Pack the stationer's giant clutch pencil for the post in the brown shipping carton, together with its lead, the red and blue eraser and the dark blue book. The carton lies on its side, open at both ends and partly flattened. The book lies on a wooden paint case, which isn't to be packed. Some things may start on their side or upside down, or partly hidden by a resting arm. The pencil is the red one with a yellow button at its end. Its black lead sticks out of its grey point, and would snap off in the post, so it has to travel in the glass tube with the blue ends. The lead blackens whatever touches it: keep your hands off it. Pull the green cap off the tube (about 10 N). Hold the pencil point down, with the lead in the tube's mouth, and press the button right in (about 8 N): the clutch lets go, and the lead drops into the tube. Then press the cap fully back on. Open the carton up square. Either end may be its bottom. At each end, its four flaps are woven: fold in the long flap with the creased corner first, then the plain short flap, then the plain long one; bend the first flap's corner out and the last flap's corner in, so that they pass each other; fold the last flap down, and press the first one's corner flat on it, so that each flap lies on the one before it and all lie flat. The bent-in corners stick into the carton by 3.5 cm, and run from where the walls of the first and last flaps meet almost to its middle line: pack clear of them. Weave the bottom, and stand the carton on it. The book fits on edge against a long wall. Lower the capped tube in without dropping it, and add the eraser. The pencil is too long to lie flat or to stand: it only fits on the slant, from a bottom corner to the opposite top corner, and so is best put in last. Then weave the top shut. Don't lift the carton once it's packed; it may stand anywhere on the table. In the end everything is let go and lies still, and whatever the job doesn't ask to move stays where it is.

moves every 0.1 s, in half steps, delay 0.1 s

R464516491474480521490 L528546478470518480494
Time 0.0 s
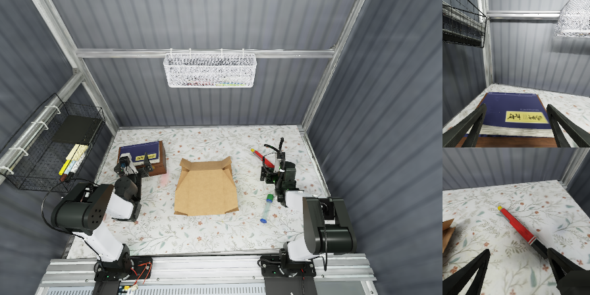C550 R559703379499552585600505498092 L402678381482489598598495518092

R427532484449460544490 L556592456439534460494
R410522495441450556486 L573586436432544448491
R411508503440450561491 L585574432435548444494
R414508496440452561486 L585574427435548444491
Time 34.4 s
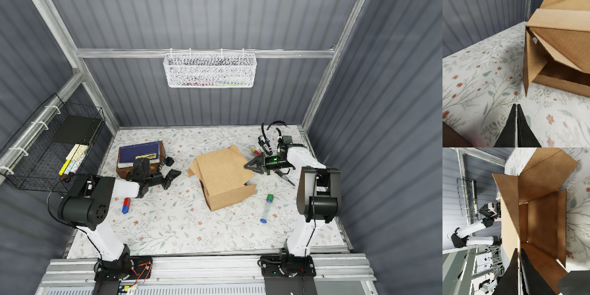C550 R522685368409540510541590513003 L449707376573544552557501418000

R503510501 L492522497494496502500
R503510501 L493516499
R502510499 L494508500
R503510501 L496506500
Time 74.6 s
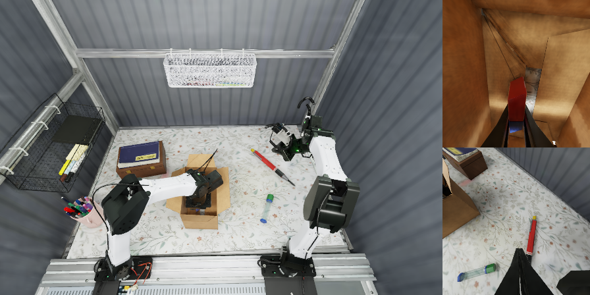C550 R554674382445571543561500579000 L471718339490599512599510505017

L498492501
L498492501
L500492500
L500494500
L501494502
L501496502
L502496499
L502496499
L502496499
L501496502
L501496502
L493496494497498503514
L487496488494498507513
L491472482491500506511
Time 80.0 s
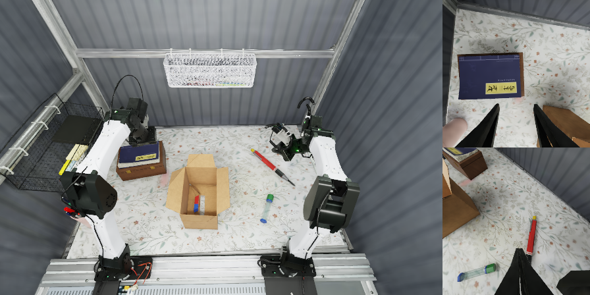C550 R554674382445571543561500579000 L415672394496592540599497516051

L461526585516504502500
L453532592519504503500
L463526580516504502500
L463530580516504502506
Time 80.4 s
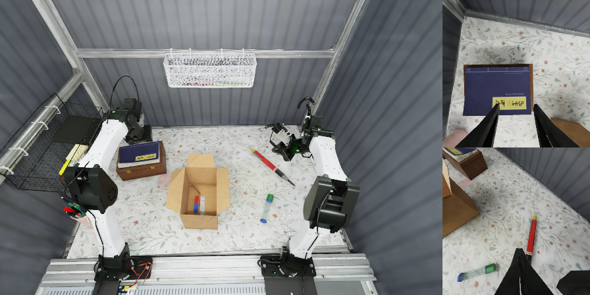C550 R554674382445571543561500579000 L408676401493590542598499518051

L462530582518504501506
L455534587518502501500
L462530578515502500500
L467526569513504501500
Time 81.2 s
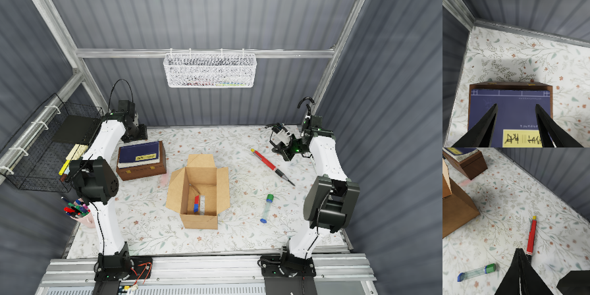C550 R554674382445571543561500579000 L398684411490588546598501521056

L484518547510504498500
L487514544510504498500
L490514545510504498500
L490514545510504498500
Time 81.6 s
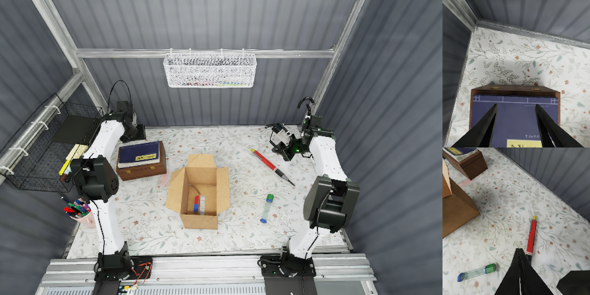C550 R554674382445571543561500579000 L394686414489588546597501522056

L489516543510504498500
L494514539508506499500
L497512536508506499500
L502508536508506499500
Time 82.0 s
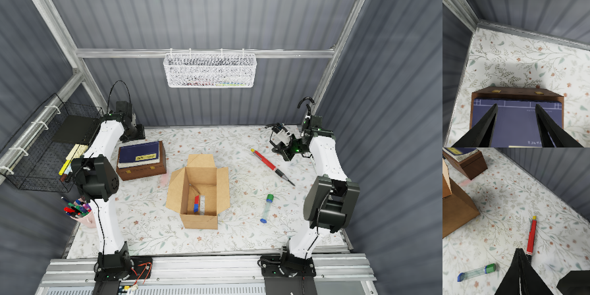C550 R554674382445571543561500579000 L393688415488588546597501523056

L501508534508506499500
L501508534508506499500
L502510532507506497500
L502510532507506497500
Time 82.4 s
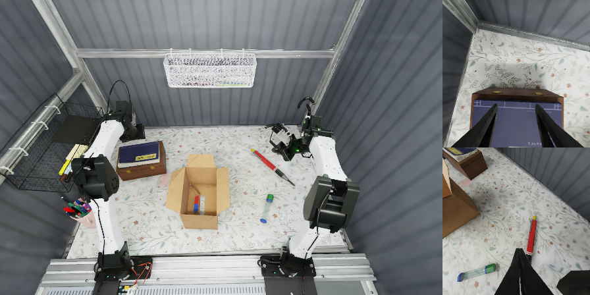C550 R554674382445571543561500579000 L393687415488588546597501523056

L502510532507506497500
L502510532507506497500
L502510532507506497500
L500510528507506497500
L501504519506504500500
L500498511
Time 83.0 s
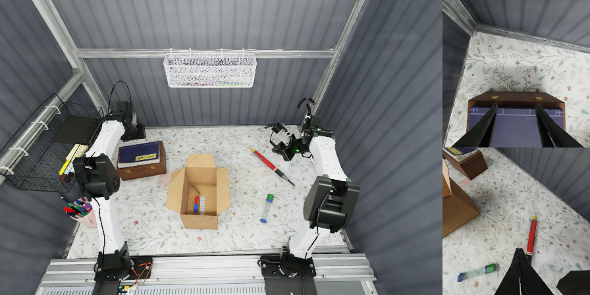C550 R554674382445571543561500579000 L393689418489587548598500521056

L502496506
hold
hold
hold
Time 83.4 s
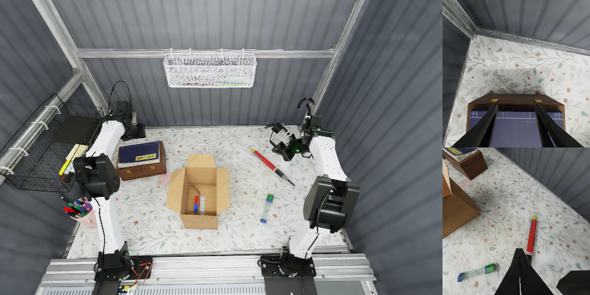C550 R554674382445571543561500579000 L393689419489586550598500521056

hold
hold
hold
hold
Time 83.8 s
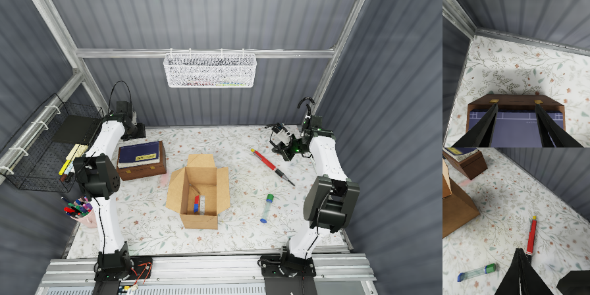C550 R554674382445572543561500579000 L393689419489586550598500521056

hold
L502494499
L500494500
L500494500
L499510509504500500500
L499524518506500500500
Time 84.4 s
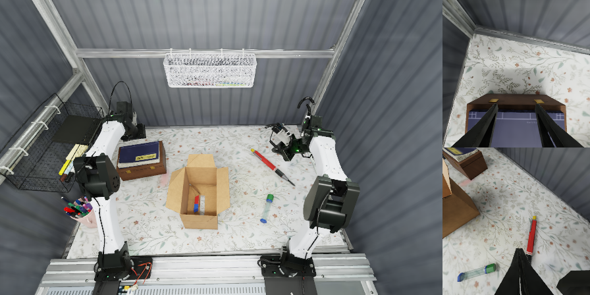C550 R554674382445572543561500579000 L393690419489586549598500520056

L498546512502498499500
L498556505499498498500
L499542507500498500500
L498524512504498499500
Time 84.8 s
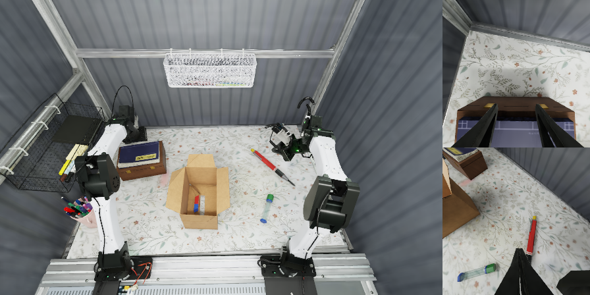C550 R554674382445572543561500579000 L393697419490587549598500520056

L501506502
L505508485
L507508465
L509490458
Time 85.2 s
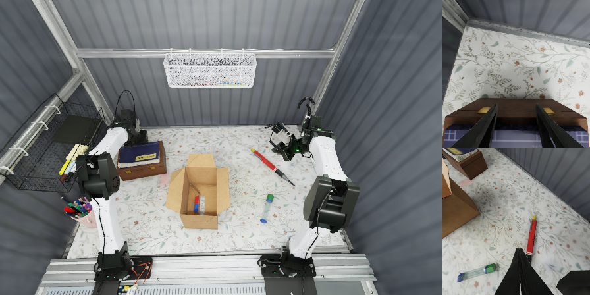C550 R554674382445572543561500579000 L393699419489585551598500520056

L508492449497498499500
L509496447495496498500
L510500444493496499500
L512502444493496499500
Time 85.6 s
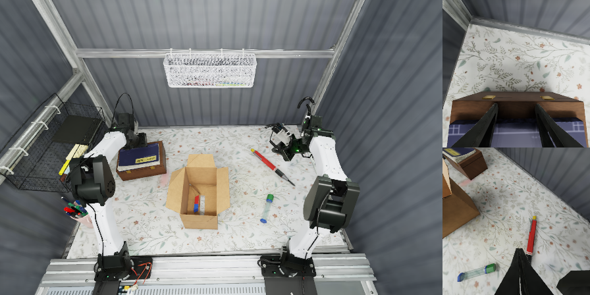C550 R554674382445572543561500579000 L393698413489584552598500520056

L516504442492498497500
L517506439490498497500
L515514440484498498500
L513520441480498497500
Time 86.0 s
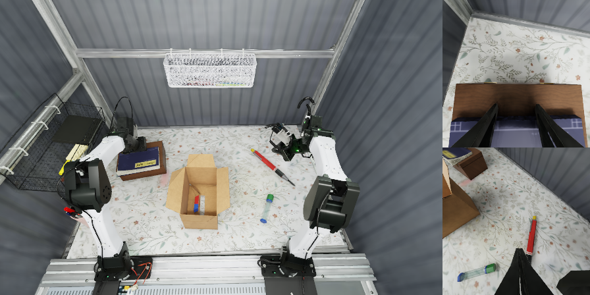C550 R554674382445572543561500579000 L394698407490585552598500520056

L502480473487502505500
L495438498496506510500
L497410493506520526500
L500392489516532541500
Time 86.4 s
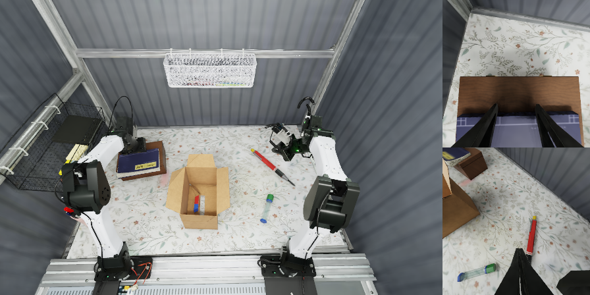C550 R554674382445572543561500579000 L394693406489585551599503517056

L508410460517542553505
L511420448520548561505
L508434445522552565500
L506438450524552566500
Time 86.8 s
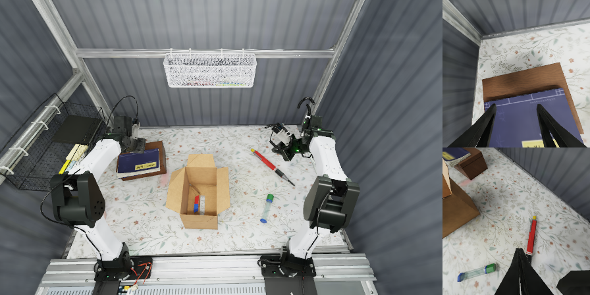C550 R554674382445572543561500579000 L397683396482578560596527494061

L506442457527554567500
L509442458527554567500
L511446459529556568500
L513450458529556566500
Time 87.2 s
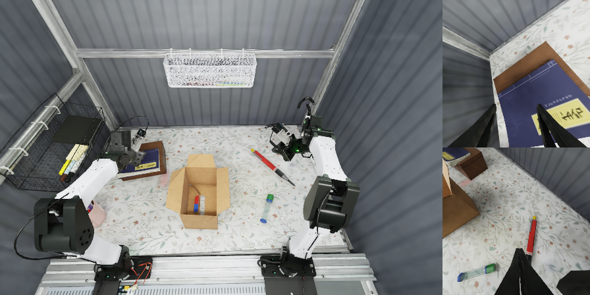C550 R554674382445572543561500579000 L399680386479568570582552475061

L515456457529556566500
L520458458531558565500
L525458460535558566500
L527458461537560565500
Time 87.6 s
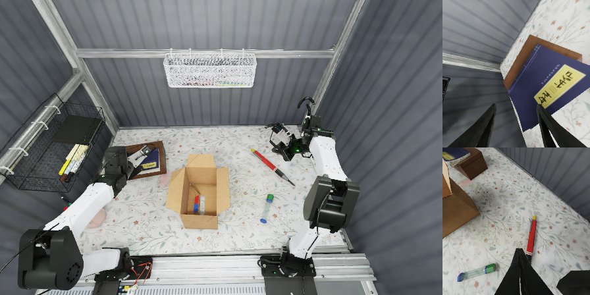C550 R554674382445572543561500579000 L400679374482553583548578461061

L521462466544552562500
L514464466551544557500
L506546465527532541500
L504616466502524527500
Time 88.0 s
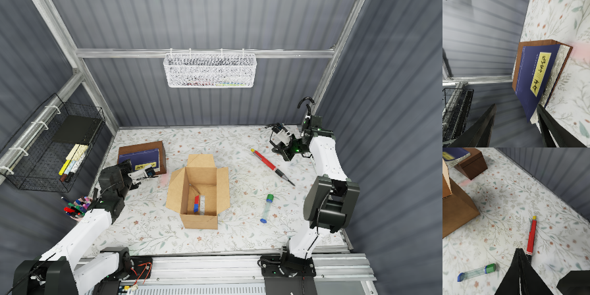C550 R554674382445572543561500579000 L403681367490538592519592464061

L506594483497516514500
L506536498503510507500
L505466517519506503500
L503450523522504500500
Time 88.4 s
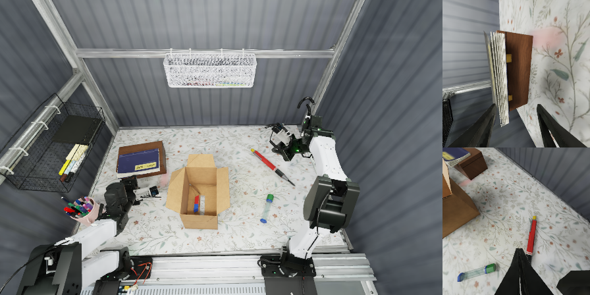C550 R554674382445572543561500579000 L403699361494543590507590457061

L502464516514502498500
L503470512512502497500
L500474511510500498500
L500476511510500498500
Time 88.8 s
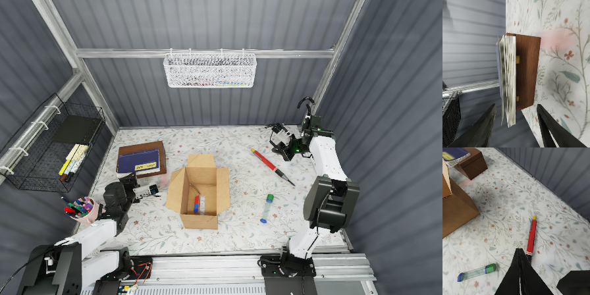C550 R554674382445572543561500579000 L403697362494541591507591460061

L499476509510500498500
L501478508508500499500
L501480508507500497500
L501482508507500497500
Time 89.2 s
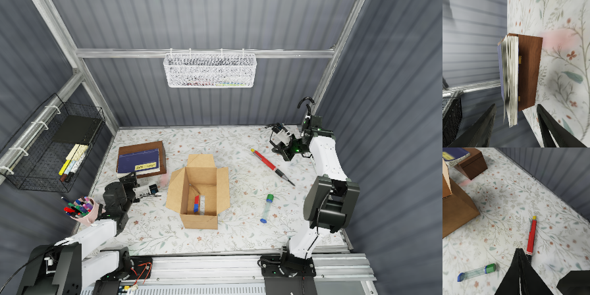C550 R554674382445572543561500579000 L403696362494540592507592461061

L501482508507500497500
L501482508507500497500
L500482506506500498500
L500484506506500498500
L500484506
L500486506
L500484506
L500484506
L500486506
L500486506
L500484506
L500484506
L500484506
L499484524510498498500
L498484544512496497500
L496492555510496498500
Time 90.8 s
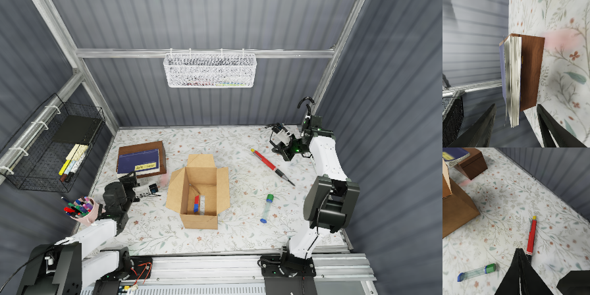C550 R554674382445572543561500579000 L403697364494539592507592461061

L495492558512496497500
L492492555510496498500
L492500551507496497500
L494502535503496497500
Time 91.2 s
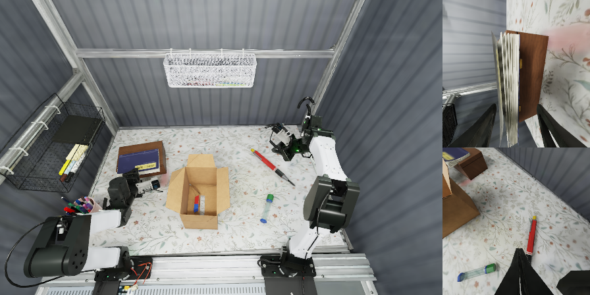C550 R554674382445572543561500579000 L403701371494540591507592461061

L497504519499498498500
L496486512501498497492
L496474512501498497492
L495466515501498497483
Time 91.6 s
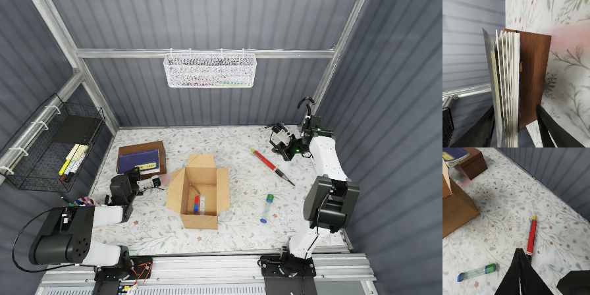C550 R554674382445572543561500579000 L403701373494540591507591460054

L494460513501498497488
L496464510499498496482
L495468509497498497488
L495456515503498497482
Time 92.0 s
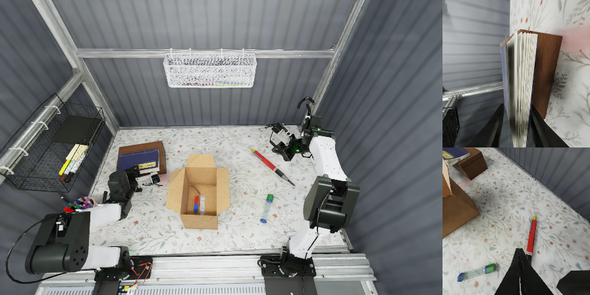C550 R554674382445572543561500579000 L402696374493540591507591460031

L495444519507498497488
L495472509499498498475
L497502497490498496481
L497488486488498496489
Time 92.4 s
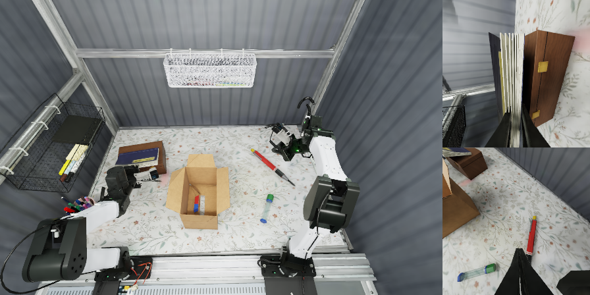C550 R554674382445572543561500579000 L402689376493537593507593464010

L500478478483498496491
L503436481493500499491
L503400492506500498491
L503410501511500500491
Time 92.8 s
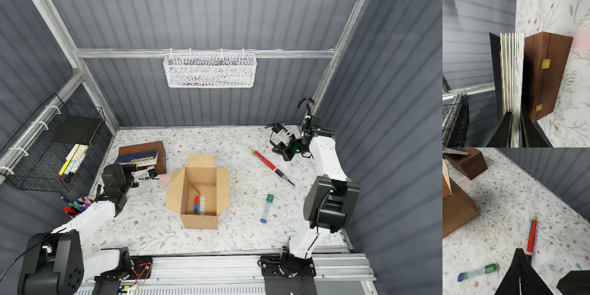C550 R554674382445572543561500579000 L402683373493542591508591459010

L500436506511498500491
L500470504
L500482504
L499476509506498500491
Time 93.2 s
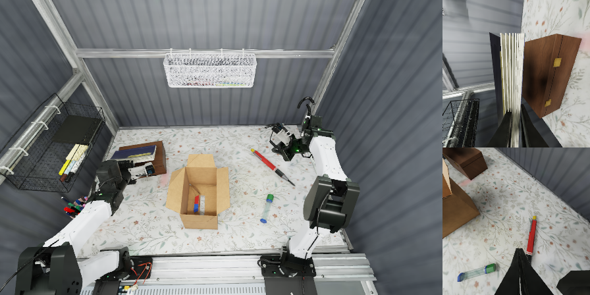C550 R554674382445572543561500579000 L402679373493540591508591460010

L500472511508498499491
L500470511510498498491
L500468511510498498491
L500468511511498500491
L500468511510498498491
L500468511511498500491
L500468511511498500491
L500468511511498500491
L500468511510498498491
L501466513510500498491
L500468511510500498491
L500468511510500498491
L500468511510500498491
L500468511510500498491
L500468511510500498491
L502470510510500498491
L502468510510500498491
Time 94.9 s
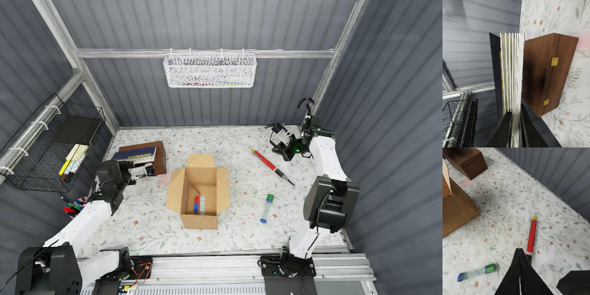C550 R554674382445572543561500579000 L402679373492541591508591459010

L502472510510500498491
L501474508508500499491
L501474508508500499491
L501474508508500499491
L501476508508500499491
L501476508508500499491
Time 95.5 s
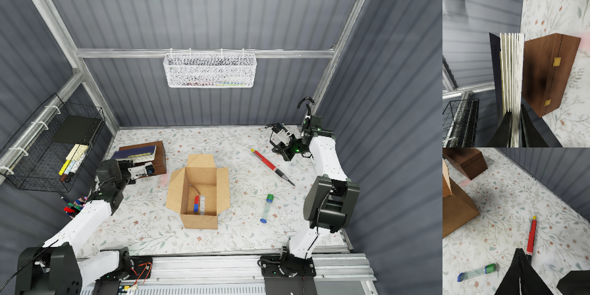C550 R554674382445572543561500579000 L402678373492540591508591460010

L500480506508500499491
L500482506506500500491
L500482506506500500491
L529466491485496469491
L556452473465494441491
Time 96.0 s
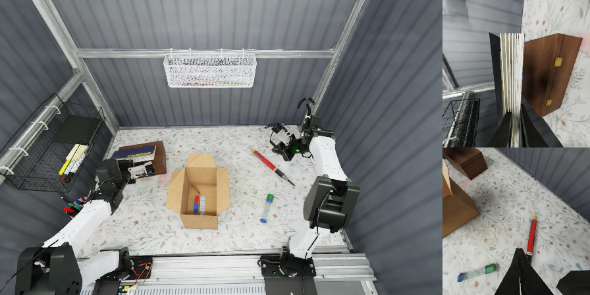C550 R554674382445572543561500579000 L402677373493541591509591460010

L575410472463494424491
L578394469465494419491
L575414466460494421491
L575432466454494424491
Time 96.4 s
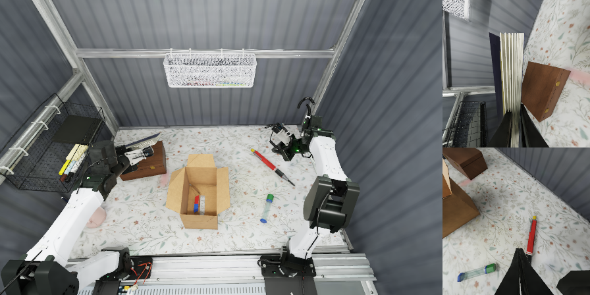C550 R554674382445572543561500579000 L413653373508547588540579454010

L575458466449494426491
L575470466446494429491
L572482460445492432491
L572486460445490432491
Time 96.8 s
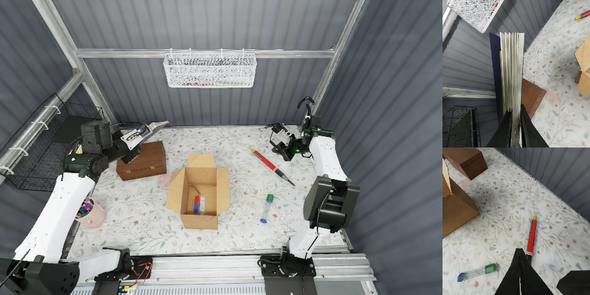C550 R554674382445572543561500579000 L423640371525556579563553443010

L572496458443490434491
L569502457442490435491
L567510458440490438491
L566514456439488438491
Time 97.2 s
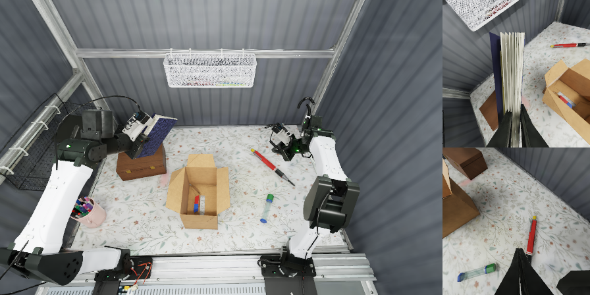C550 R554674382445572543561500579000 L433636367539562568577518439010

L566518454438488441491
L565518452438488441491
L564518451436488444491
L563520449435488446491
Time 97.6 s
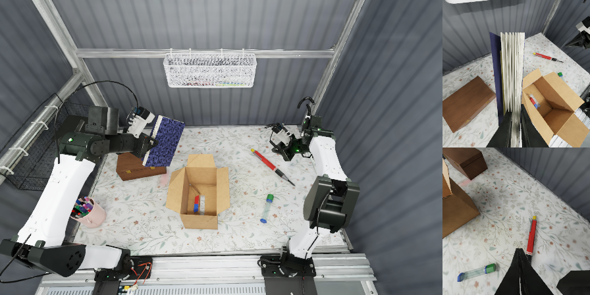C550 R554674382445572543561500579000 L441636362551565557581486443010

L563520447432488450491
L560522446430486450491
L556526445428486456491
L552532442427484458491
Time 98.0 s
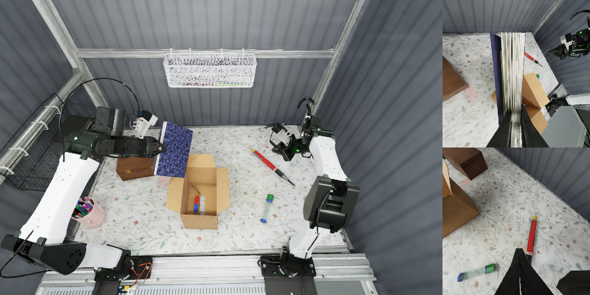C550 R554674382445572543561500579000 L450638356564564542576450460010

L549550444425480468491
L544564443423478475491
L544576443430478492491
L546584443437478508491
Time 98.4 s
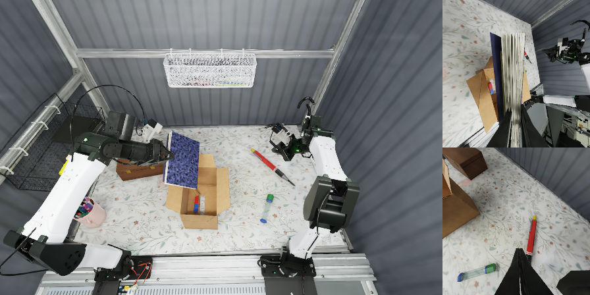C550 R554674382445572543561500579000 L456643350569566530572433482010

L549582455453484528491
L544584469465486542491
L537588490476486553491
L530580499486488555491
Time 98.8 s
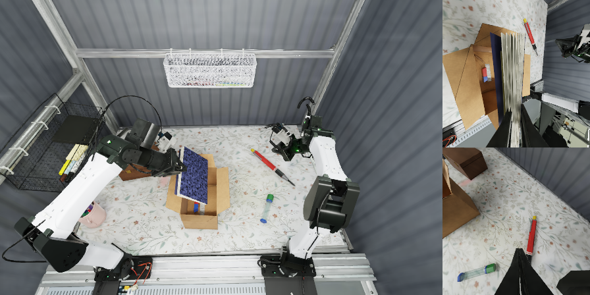C550 R554674382445572543561500579000 L466653343561577518579438497010

L527576502492488555491
L524580501495490556491
L519588499495492556491
L513592499494492554491
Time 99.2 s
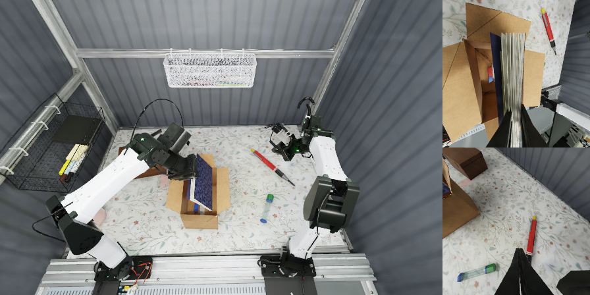C550 R554674382445572543561500579000 L477664343539590516592460499010

L507592497493492552491
L505588496495492552491
L502584495494494550491
L498582494496494549491
